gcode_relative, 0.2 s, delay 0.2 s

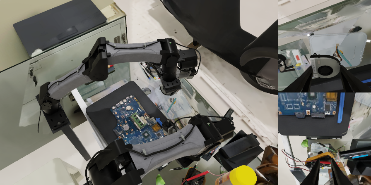R 318 -254 121, -1 9 -100, 100 8 0, 28. L 473 18 61, 11 -4 -99, -28 -96 1, 63. Camera 78 -343 872, 29 43 -85, 84 -55 0

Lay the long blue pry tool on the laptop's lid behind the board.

T1 G91 G1 X-0.3 Y-0.2 Z-0.4 A0.0 B0.0 C0.0 S27.3
T2 G91 G1 X0.0 Y0.0 Z0.0 A0.0 B0.0 C0.0 S52.8
